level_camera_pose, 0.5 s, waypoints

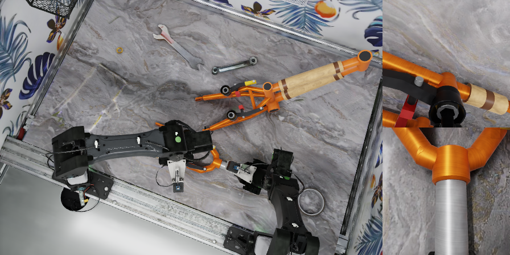R 165 1161 145, -53 79 30, 36 -10 93, 26. L -42 1089 181, -1 100 -1, -100 -1 -7, 11. Camera 1181, 0 97 25, 100 0 0
R541790286447579530536490593026 L489772295499600499400499493011

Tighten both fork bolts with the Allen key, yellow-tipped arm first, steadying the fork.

R541790287447579530535489593019 L489773296498600500404498529000
